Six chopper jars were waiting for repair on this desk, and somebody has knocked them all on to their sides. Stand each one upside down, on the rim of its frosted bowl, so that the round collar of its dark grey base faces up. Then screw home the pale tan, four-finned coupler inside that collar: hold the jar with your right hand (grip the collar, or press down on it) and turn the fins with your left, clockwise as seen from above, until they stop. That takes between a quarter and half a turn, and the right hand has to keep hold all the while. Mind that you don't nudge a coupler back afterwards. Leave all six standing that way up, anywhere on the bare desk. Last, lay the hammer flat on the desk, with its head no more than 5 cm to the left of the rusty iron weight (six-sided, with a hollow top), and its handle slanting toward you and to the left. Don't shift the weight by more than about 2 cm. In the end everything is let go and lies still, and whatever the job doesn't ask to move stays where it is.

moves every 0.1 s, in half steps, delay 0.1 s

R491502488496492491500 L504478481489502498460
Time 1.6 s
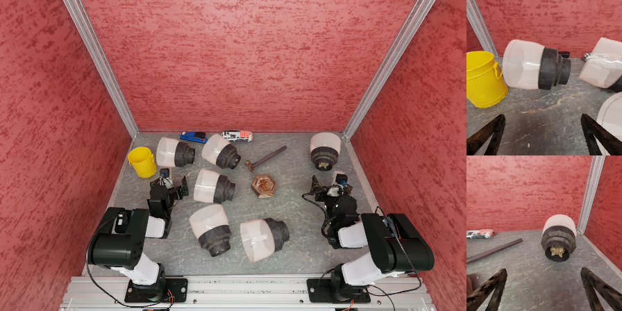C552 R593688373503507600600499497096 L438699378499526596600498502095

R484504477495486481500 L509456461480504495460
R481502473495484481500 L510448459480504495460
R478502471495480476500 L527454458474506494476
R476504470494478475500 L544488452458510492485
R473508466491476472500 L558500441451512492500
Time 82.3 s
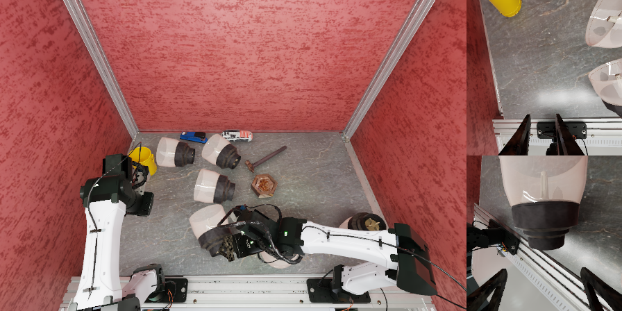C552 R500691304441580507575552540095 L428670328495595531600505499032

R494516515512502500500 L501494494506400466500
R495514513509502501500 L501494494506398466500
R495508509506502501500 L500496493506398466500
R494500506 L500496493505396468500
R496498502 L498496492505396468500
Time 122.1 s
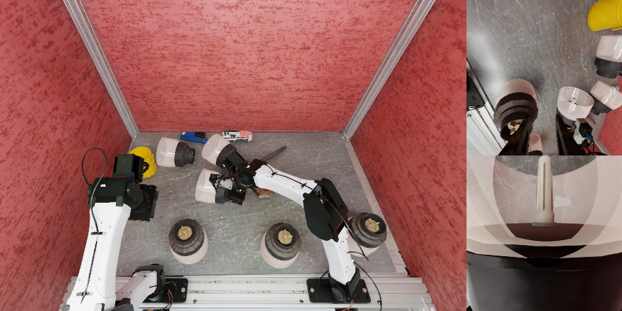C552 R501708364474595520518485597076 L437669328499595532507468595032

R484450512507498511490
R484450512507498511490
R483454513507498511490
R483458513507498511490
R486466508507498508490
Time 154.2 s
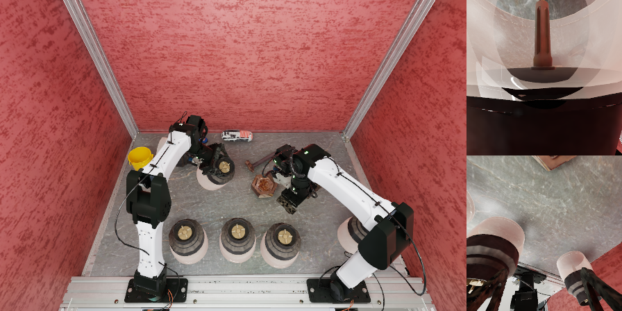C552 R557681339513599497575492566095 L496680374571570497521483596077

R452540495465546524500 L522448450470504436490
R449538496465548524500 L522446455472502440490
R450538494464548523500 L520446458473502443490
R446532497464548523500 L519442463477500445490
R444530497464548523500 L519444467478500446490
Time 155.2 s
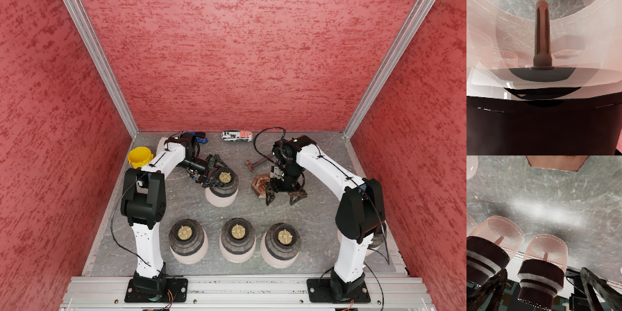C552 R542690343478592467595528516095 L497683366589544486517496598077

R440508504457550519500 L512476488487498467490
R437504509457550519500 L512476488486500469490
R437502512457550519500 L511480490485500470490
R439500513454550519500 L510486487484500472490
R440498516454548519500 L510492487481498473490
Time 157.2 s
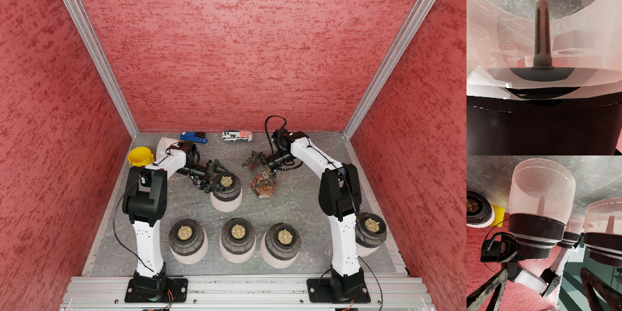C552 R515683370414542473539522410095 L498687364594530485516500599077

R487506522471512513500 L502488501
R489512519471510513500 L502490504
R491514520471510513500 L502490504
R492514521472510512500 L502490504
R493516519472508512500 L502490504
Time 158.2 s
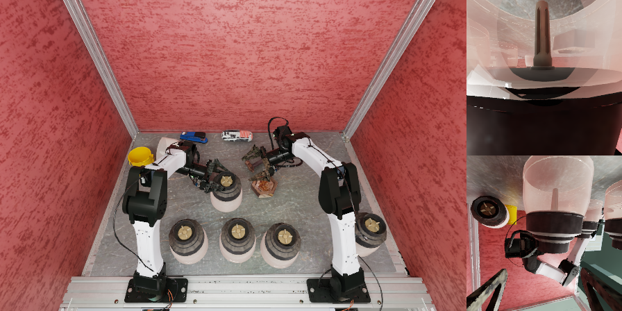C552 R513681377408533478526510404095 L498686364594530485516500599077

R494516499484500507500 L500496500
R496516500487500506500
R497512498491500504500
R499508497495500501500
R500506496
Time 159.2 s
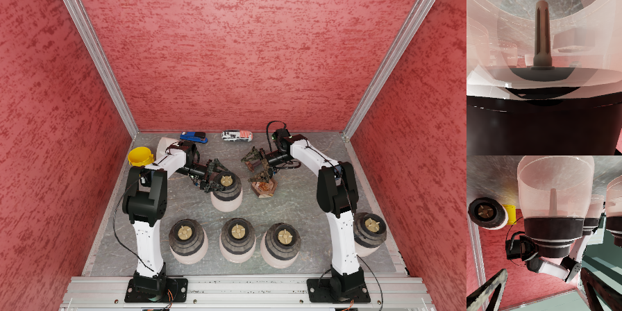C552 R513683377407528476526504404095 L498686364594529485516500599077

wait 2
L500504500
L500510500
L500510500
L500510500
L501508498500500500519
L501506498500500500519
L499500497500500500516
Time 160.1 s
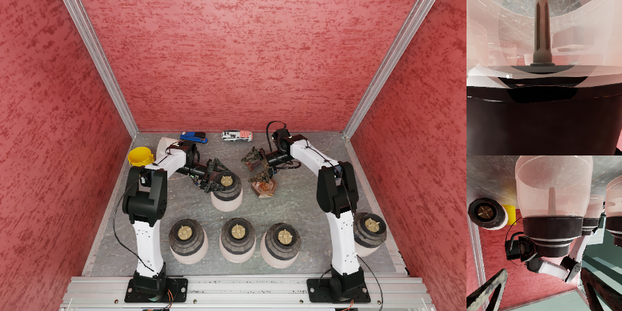C552 R513683377407528476526504403095 L498685364595527485516499599086

L497502498499500506500
L482482499497494510500
L471462502496486511500
L461440503497482512500
L453434505497478512500
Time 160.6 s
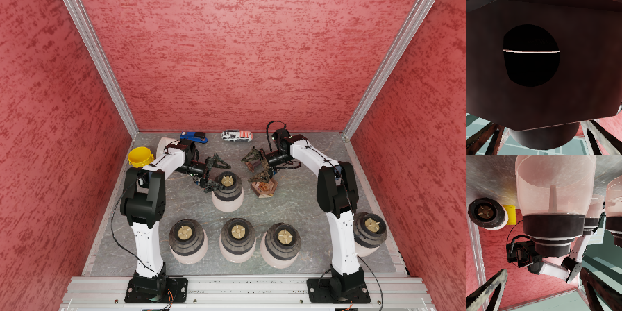C552 R513683377407528476526504403095 L497678365596524487513498599094

R484504491500494500500 L468460502502488524500
R467510481500490500500 L484486500507496539500
R450514471502486501500 L498510499514504552500
R437520465500482500500 L503524495519508562500
R429522463500480500500 L506532490521510568500
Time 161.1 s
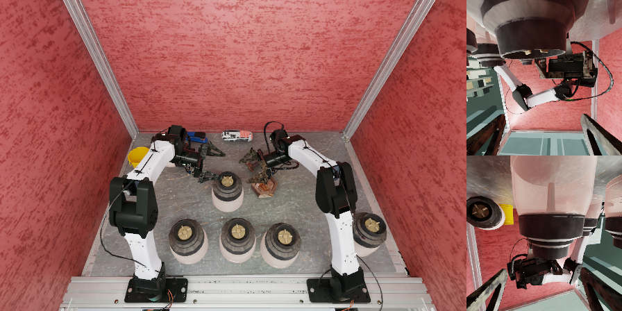C552 R510683374408528473529505404095 L494664366595531494509491599094

R430522469498480499500 L502532489524508570500
R440522476498484499500 L494534494525506572460
R449520477497486498500 L488534497527506573460
R461520480495490497500 L485532503529506573460
R465520484495492497500 L481538505529506573476
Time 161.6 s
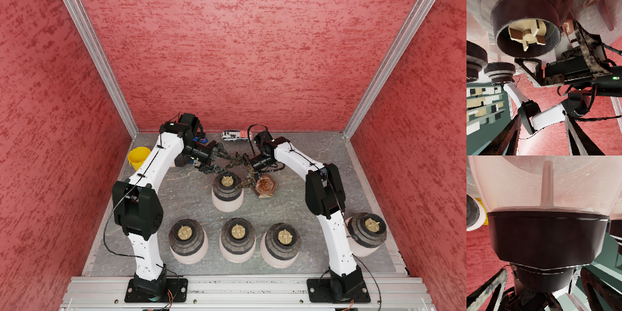C552 R498684368411528464540508409095 L500661363582556494522479595051

R472520488495492497500 L476554509528504574485
R476520490495494497500 L471564513528504574500
R481520493493496496500 L466576519531504574500
R488520493493496496500 L460582525534504573500
R491520495493498496493 L453582528537504572500
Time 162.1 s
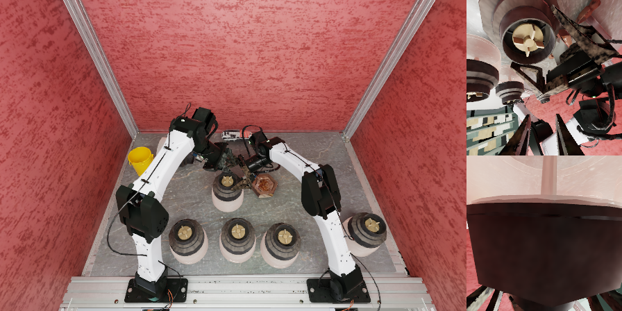C552 R494684367412528461543508410095 L502663360563578499536472589032

R491520495493498496493 L450578531536504570500
R491520495495498497500 L450560534533502559500
R491520495495498497470 L451544536534502552500
R493520496495498497470 L451536536535504548500
R495514497498498496484 L453534533533504547500
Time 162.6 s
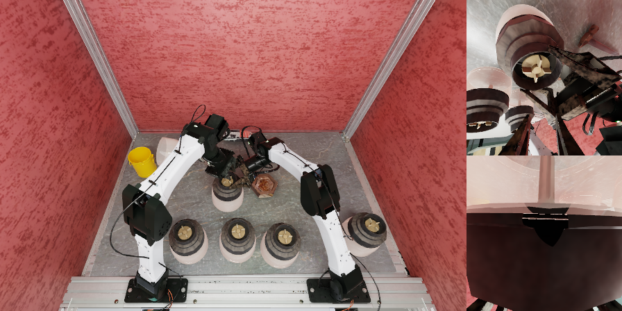C552 R494684366413528460543507410076 L500672361542591506548472583032

R495514497498498496484 L456532532529504542500
R498514496498500496484 L460530532525502536500
R499514497 L461528531523500532500
R499514497 L465522528521498528500
R499514497 L466516527518498524500
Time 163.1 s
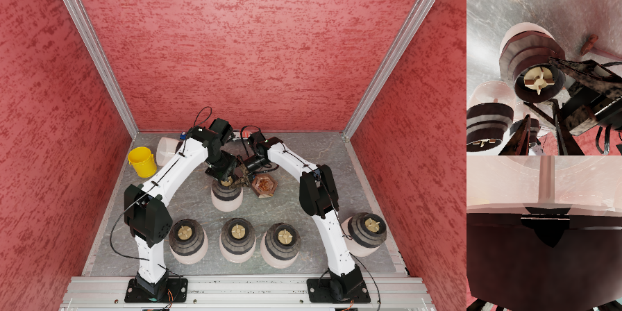C552 R493684367413528460543507410076 L498677361533594511555472579032

R499514497 L469510526517496522500
R499514497 L467510525517496522500
R500514496 L467510525517496522500
R499514497 L468510523515496522500
R500514496 L471510522514496520500
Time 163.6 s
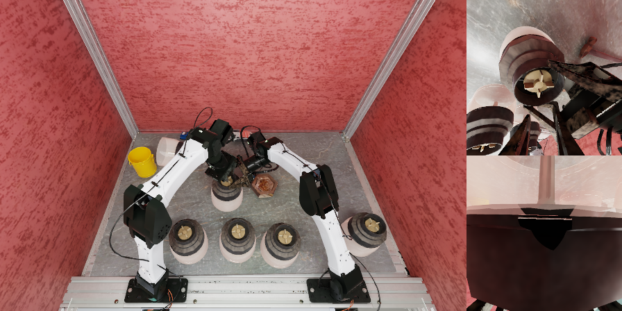C552 R493684367413527460543507410076 L498677362531594513555471578032

R500514496 L475508520512496519500
R500514496 L479506516510496515500
R500512496 L482504511507498511500
R502512497 L486502508505498507500
R502512497 L491502504
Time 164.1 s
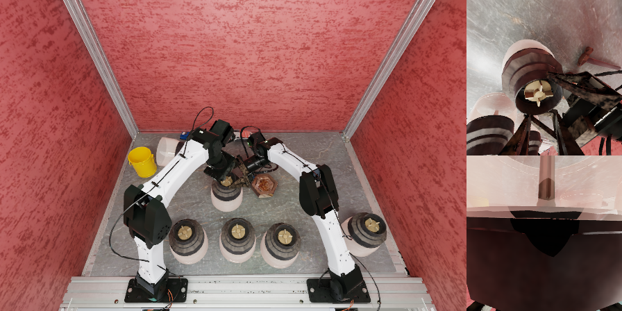C552 R493684367412526460543507410076 L495678364524595518557471577032

R502512497 L496500502
R502512497
R502512497
R502512497
R502510497 L501498498492476493500
R502508497 L501498498487452490500
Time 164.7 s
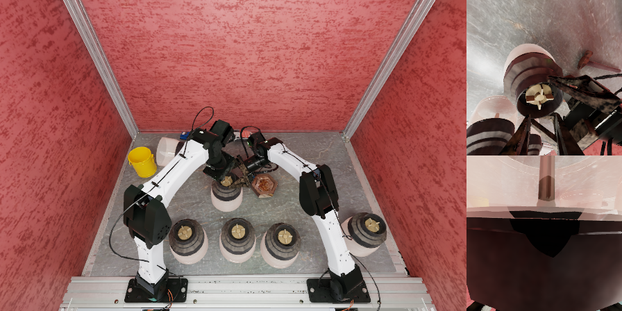C552 R493684366412526460543507410076 L494678365522596519557471577032

R502508497 L501498498481430484500
R502508497 L501498498480420483500
R502508497 L503510502478426487500
R502508497 L504522505478434490500
R502508497 L504532505480454495500
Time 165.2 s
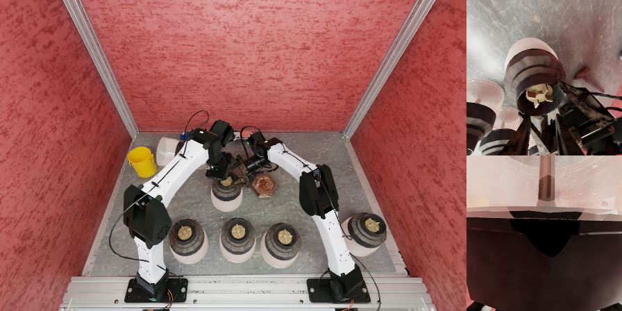C552 R493684366412526460543507410076 L495678365522596519523476594032

R502508497 L504540505482470499500
R502508497 L504546505483482502500
R502508497 L504542505486490504500
R502508497 L503540502486492504500
R502508497 L503540502486494504500
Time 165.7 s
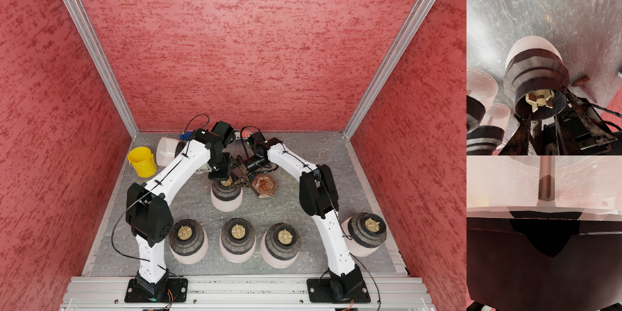C552 R493684366412526460543507410076 L495681365521596517509481598032

R502508497 L503542502486496504500
R502508497 L503544502485496505500
R502508497 L502540501488496505500
R502508497 L502534501488496505500
R502508497 L503526499491496504500
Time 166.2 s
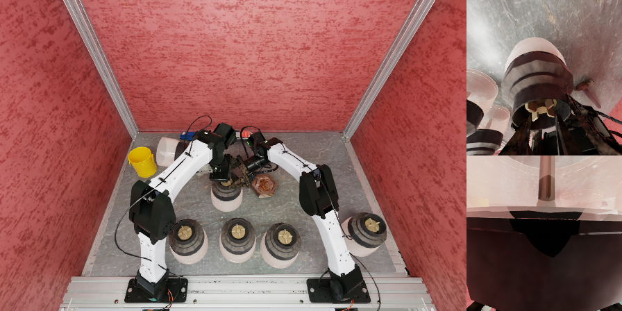C552 R493684366412526460543507410076 L495684366519597514508484598032

R502508497 L501526498491496504500
R502508497 L501524498492498502500
R502508497 L501524498492498502500
R502508497 L501522498492498502500
R502508497 L501516498493498500500
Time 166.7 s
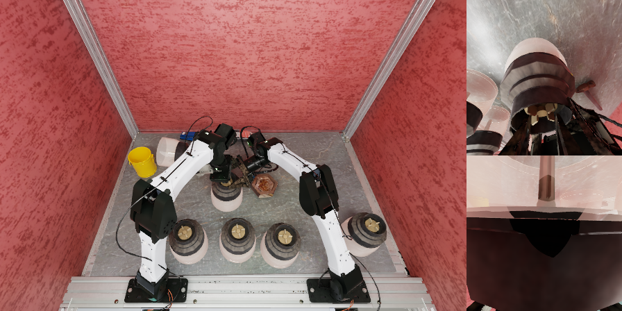C552 R493684366412526460543507410076 L495686366518597513508486599032

R502508497 L501508498
R502508497
R502508497
R502508497
R502508497
R502508497
R502508497 L502500501507538504500
R502508497 L500500500514574508500
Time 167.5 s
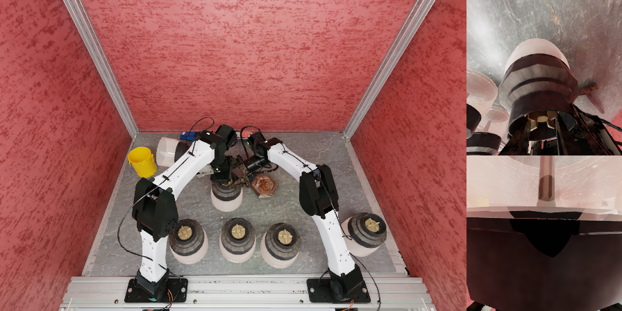C552 R493684366412526460543507410076 L496687366518598511508487599032

R502508497 L500500500521606512500
R502508497 L498500499524624514500
R502508497 L498502499528632516500
R502508497 L497502501527636518500
R502508497 L497502501528638519500
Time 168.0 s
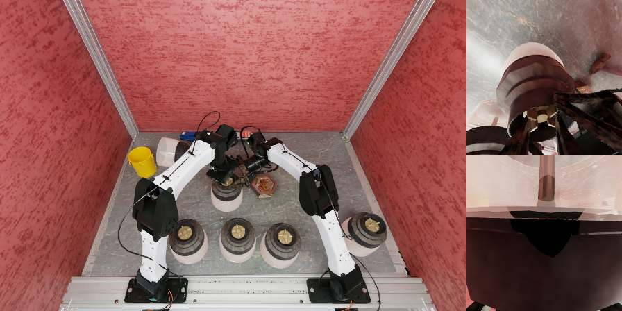C552 R493684366412526460543507410076 L495687365520597511563479575032

R502508497 L496502500528638519500
R502508497 L496502500528640519500
R502508497 L496502500528640519500
R502508497 L495502501528640519500
R502508497 L495502501529640517500
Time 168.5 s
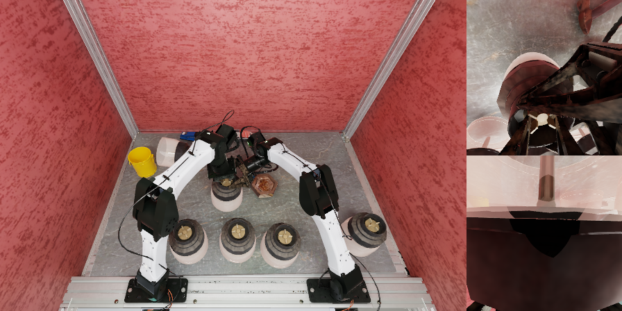C552 R493684366412526460543507410076 L494687366520597510598479503032

R502508497 L495502501529640517500
R502508497 L495502501529640517500
R502508497 L495502501528626516500
R502508497 L496500502524610514500
R502508497 L496500502521588512500
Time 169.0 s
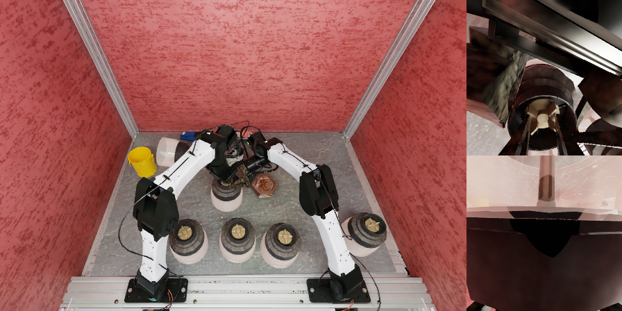C552 R493684366412526460543507410076 L494688367520598508571491431032

R502508497 L496500502517570510500
R502508497 L496498502512546507500
R502508497 L495498501510532506500
R502508497 L494500503510532506500
R502508497 L494500503509532508500
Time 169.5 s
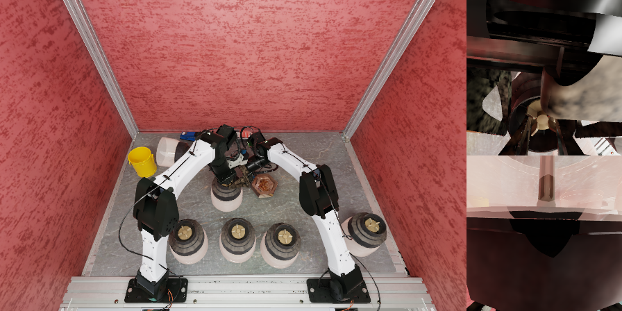C552 R493684366412526460543507410076 L494688367520598508554496416032

R502508497 L494500503509532508500
R502508497 L495500501510532506500
R502508497 L494498503509532505500
R502508497 L495498501509530505500
R502508497 L495498501509530505500
R502508497 L496500500509530505500
R502508497 L495500501509528505500
R502508497 L495500501509528505500
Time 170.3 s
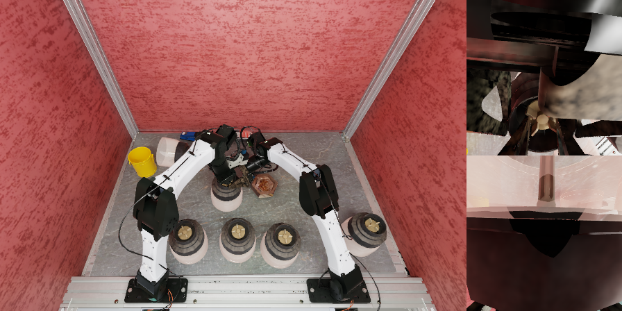C552 R493684367412526460543507410076 L494688367520598508553496415032

R502508497 L495500501508526507500
R502508497 L495500501506526506500
R502508497 L495500501506524506500
R502508497 L495494501509524505509
R502508497 L496488500509524505509
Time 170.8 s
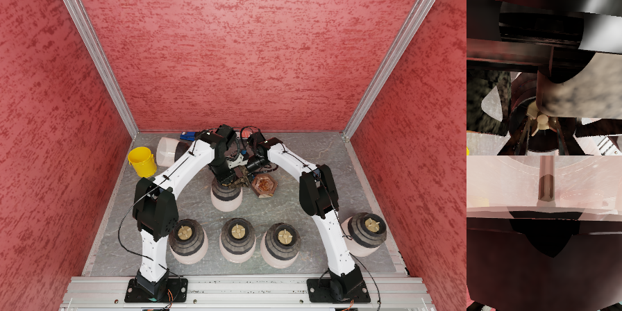C552 R493684367412526460543507410076 L494687367521597509551497414034

R502508497 L496464500513518501505
R502508497 L494442494511492493500
R502508497 L494420494512478484500
R504508498 L496396495517474480500
R508508502 L496388502516466477500
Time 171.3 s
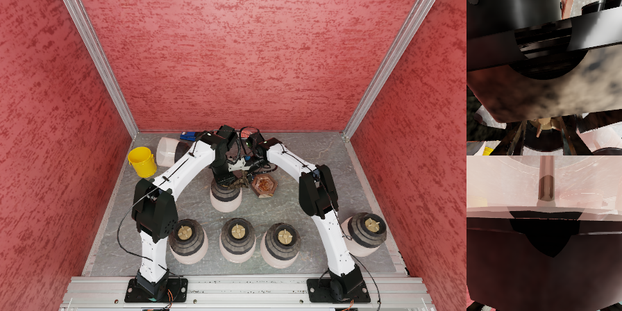C552 R492684366413526459544507411076 L494687367518598510529505404042

R510508506 L497384510518458473500
R510508506 L495404516511444469500
R510508506499502495490 L491442516501434470500
R510508506 L488466521495424469500
R510508506 L488470525495416465500
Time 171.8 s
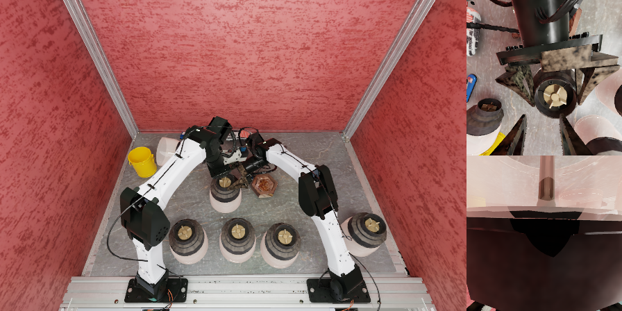C552 R491684365413526458545507411076 L491674369520595523536515408042

R508508507 L487470527500412461540
R508508507 L487466530502408457540
R508508507 L491460532505408456535
R509508508 L493456535507408456514
R509508508499502495490 L494458534507408456508
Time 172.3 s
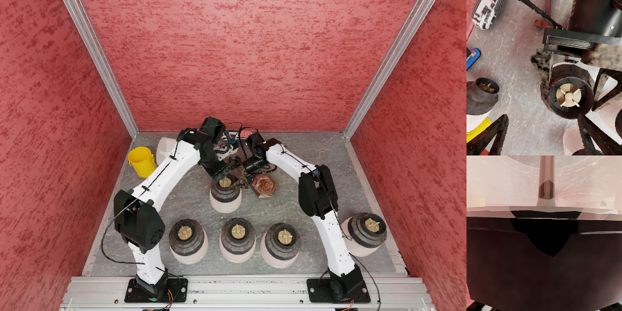C552 R492684365413526458545507411076 L485674372518593532564513424091

R509508508 L493460533506408455500
R507508508 L492460534507408453500
R505508507 L492462534507408453500
R503506506 L492468534508408454500
R503506506 L493470535509408452500
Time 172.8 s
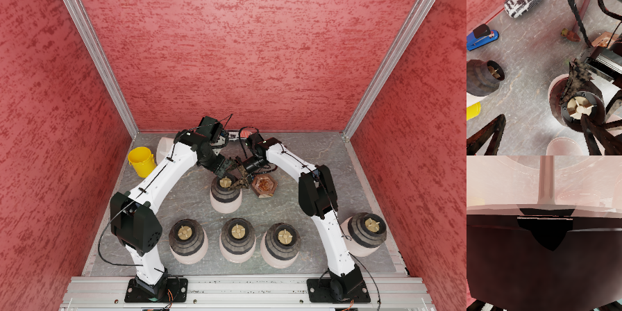C552 R492684365413527458545507411076 L481673376513590541587510451094

R503506506 L492474537510408450500
R503506506 L492476537510408450500
R503506506 L493480540513408450500
R501506505 L492484542513408450500
R501506505 L492494542512408451500
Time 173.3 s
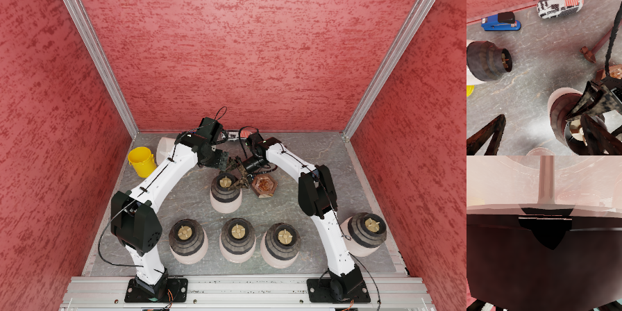C552 R492684365414527458546507411076 L478674380505587548599503484094

R501506505 L493500544512408451500
R501506505 L493510544512412451500
R501506505 L495518544508416454500
R501506505 L497518537507424456500
R501506505 L500512535508432458500
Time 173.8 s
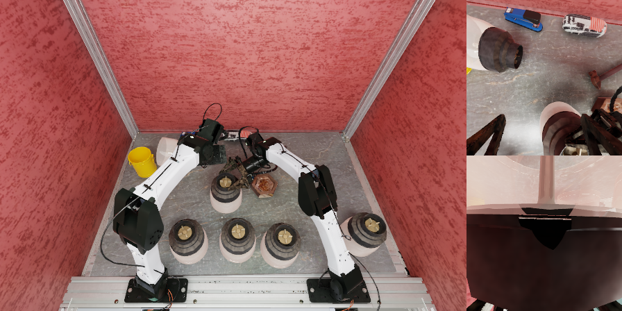C552 R492684365414527458546507411076 L475677384497585553598494517094

R501506505 L501504533512438460500
R501506505 L501502531512440460500
R501506505 L501504531510442462500
R501506505 L499508530509442464500
R501506505 L501506526508450466500
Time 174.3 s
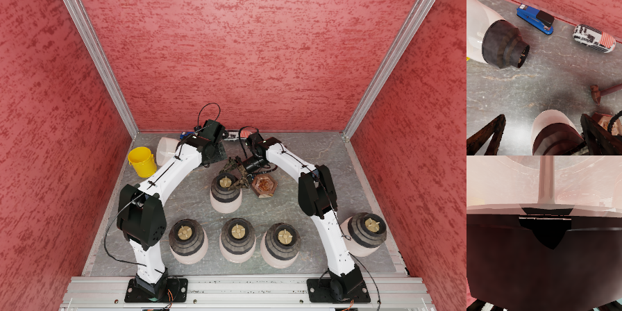C552 R492684365414527458546507411076 L474679387492584554593488533094

R501506505 L504500521507456467500
R501506505 L507494520509460468500
R501506505 L508492518509464468500
R502506504 L508492518508466470500
R501506505 L509492517508466470500
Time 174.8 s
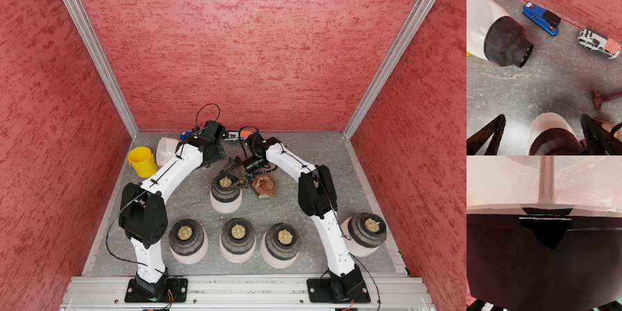C552 R492684365414527458545507411076 L473681388490584554591486539094

R501506505 L508494514507468472500
R501506505 L510492511506472474500
R502506504 L509492508505476475500
R502506504 L507492504505478480500
R501506505 L504498500502482485500
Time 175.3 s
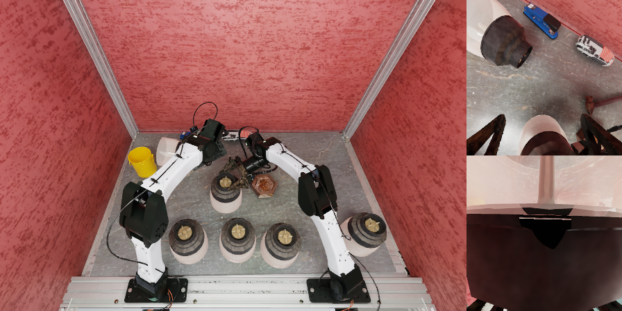C552 R492684365414527458545507411076 L474680390492583555587479545094

R502506504 L503500499502484489500
R501506505 L501500498500488493500
R501506505 L501502498500492496500
R502506504
R502506504 L499504497
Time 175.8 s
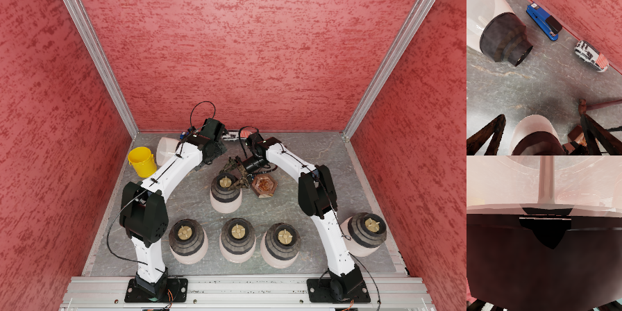C552 R492684365414527458545507411076 L475680390493582556582473551094

R502506504 L499504497
R501506505 L500504496
R501506505 L499504497
R501506505 L498504496
R508484507498504499490 L492514507499486497500
R512464507 L484526516500470493500
R529440510499510497490 L480532523501460491500
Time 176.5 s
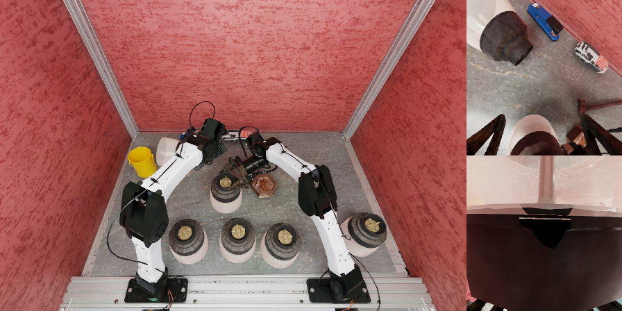C552 R492684365414528458545507411076 L475681391492583556580472553094

R544416512499512497490 L475528527502456489500
R550402510502514501490 L472512528506458490500
R562388508505516503490 L469502526508458491500
R568376507507516508490 L467502525508458491500
R571362502510516515490 L465506524505460491500
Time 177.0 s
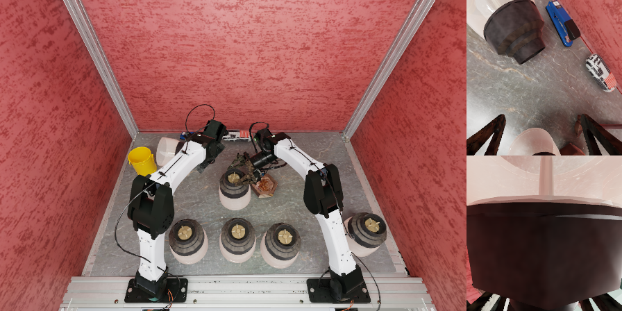C552 R501683370414537466537499407076 L473687395485584553564467570094

R545364494512510523490 L470506515503468495500
R551362500518512529490 L469506514501468494500
R566362510523516532490 L467504513501468494500
R553366512527512534490 L472500512502474497500
R562366520533516535490 L466504510502472497500
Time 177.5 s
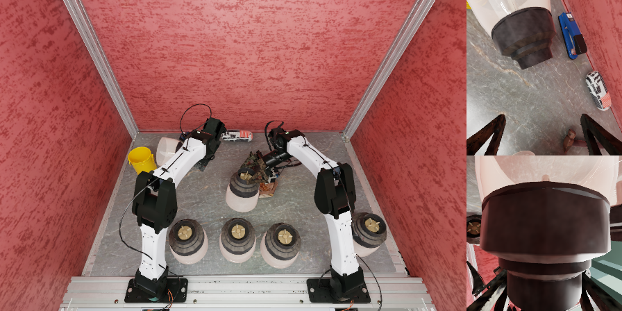C552 R513682371413541471526489404076 L469689398480584551547463580094

R542372515534510536490 L474504505501478498500
R553374520537514536490 L472504509499476497500
R565376531540518535490 L468504511499474497500
R581380536540522535490 L464506514500472496500
R564380533543518534490 L466506506499476497500
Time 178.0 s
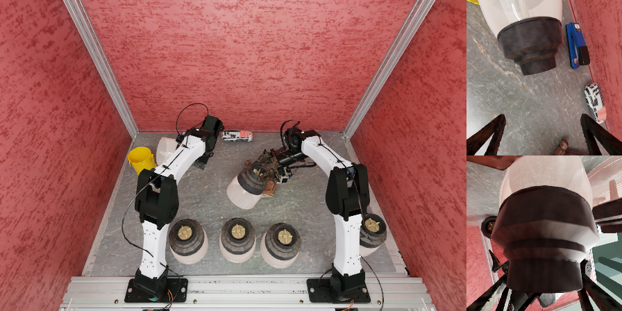C552 R525680373410539480515486402076 L466690401477584549535460585094

R564382537546516532490 L469506505499478497500
R564382537552516530490 L472506504501480498500
R577382543555520529490 L472506509501480498500
R566384538558516527490 L474504505500484500500
R565382543559516525490 L474506508499484502500
